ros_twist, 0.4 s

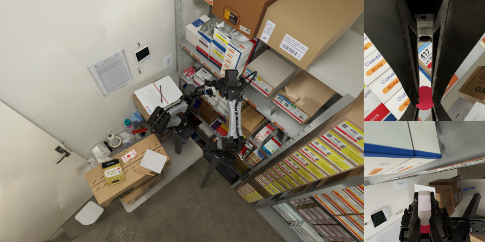R 232 20 390, 50 48 -73, -35 -65 -67, 13. L 262 25 369, 65 -68 34, -34 -66 -67, 18. Camera -493 -194 1407, 37 24 -90, 55 -84 0

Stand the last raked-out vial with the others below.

right_twist: {linear: {x: 0.000, y: 0.000, z: 0.000}, angular: {x: 0.00, y: 0.00, z: 0.01}}
right_gripper: {position: 0.008}
left_twist: {linear: {x: 0.000, y: 0.000, z: -0.003}, angular: {x: 0.00, y: 0.01, z: 0.00}}
left_gripper: {position: 0.005}
